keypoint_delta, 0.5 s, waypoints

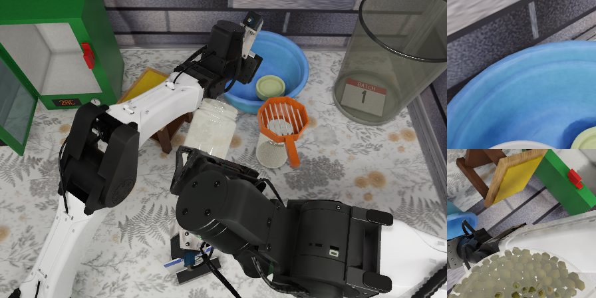R -25 410 213, -39 46 80, -78 -63 -2, 63. L 65 570 597, 40 44 80, 84 17 -51, 62. Camera 709, 1 87 49, 100 -2 0

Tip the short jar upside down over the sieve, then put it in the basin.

R500500500482485499519514500 L501516503481498509519506487
